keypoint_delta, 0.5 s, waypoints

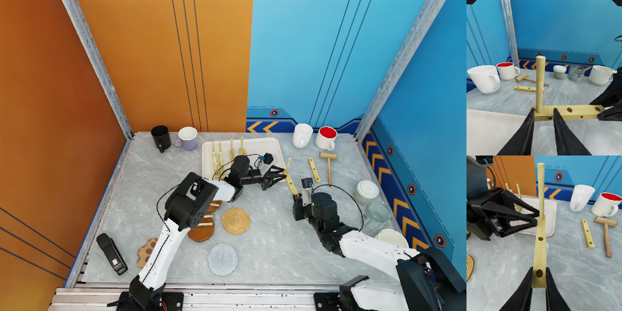R 238 774 458, -22 47 85, 97 -1 25, 18. L 193 760 556, 98 5 18, 18 -4 -98, 28. Camera 874, 0 76 65, 100 0 0

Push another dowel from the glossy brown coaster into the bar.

R500506499516510499482510491 L433454479490560492493555493
